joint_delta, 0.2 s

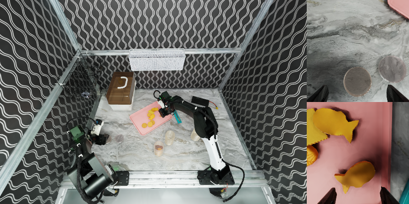R joints 35 133 107 -46 1 1, 445 -32 44, 28 15 -95, 52 -85 1, 59. L joints 46 68 33 -30 33 48, 248 396 95, 62 -17 -77, -27 -96 0, 76. Camera -120 53 893, 63 0 -78, -1 -100 -1

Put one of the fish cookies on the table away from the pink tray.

R529515536490616795493 L500500500500500500501
